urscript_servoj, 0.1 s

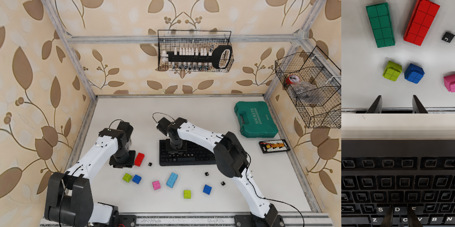R joints 47 137 115 -65 4 46, 328 34 27, 6 -1 -100, 2 -100 1, 18. L joints -11 81 57 -67 0 -11, 218 262 103, -2 0 -100, 0 -100 0, 36. Camera -123 52 905, 63 1 -78, 0 -100 -1
servoj([0.8214, 2.3977, 2.0016, -1.1398, 0.0659, 0.7986]) # right
rq_move(208) # right
servoj([-0.1967, 1.4053, 0.9910, -1.1658, 0.0016, -0.1994]) # left
rq_move(157) # left

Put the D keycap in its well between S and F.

servoj([0.8190, 2.3924, 2.0259, -1.1686, 0.0648, 0.8026]) # right
rq_move(183) # right
rq_move(158) # left
